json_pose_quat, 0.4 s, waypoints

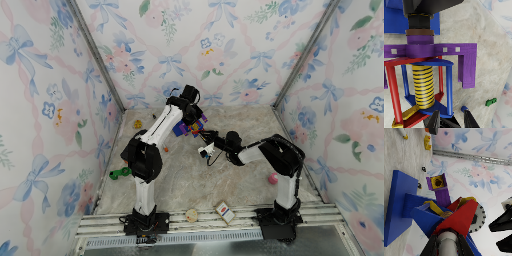R 396 32 149, 60 80 -6, -7 12 99, 21. L 437 58 229, 42 -37 -83, 40 -75 53, 24. Camera -123 113 859, 62 -3 -78, -5 -100 1
{"right": {"position": [0.396, 0.032, 0.149], "rotation": [0.257, 0.184, 0.703, 0.637], "gripper": 0.021}, "left": {"position": [0.437, 0.058, 0.229], "rotation": [0.243, 0.922, 0.257, 0.157], "gripper": 0.024}}

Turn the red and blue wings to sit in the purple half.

{"right": {"position": [0.398, 0.030, 0.147], "rotation": [0.263, 0.190, 0.705, 0.631], "gripper": 0.000}, "left": {"position": [0.446, 0.049, 0.209], "rotation": [0.242, 0.922, 0.258, 0.158]}}
